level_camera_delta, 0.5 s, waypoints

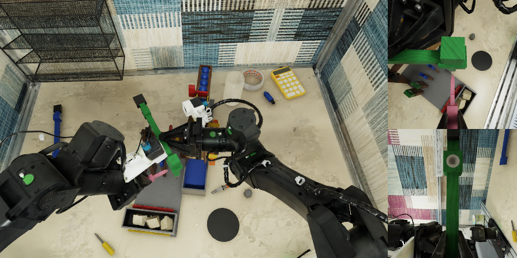R -74 561 288, -100 -1 2, -1 100 0, 14. L -114 564 187, 48 84 25, 48 -1 -88, 11. Camera 827, -1 87 49, 100 1 0

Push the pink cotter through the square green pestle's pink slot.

R494499498500500500486 L502499502501499499489
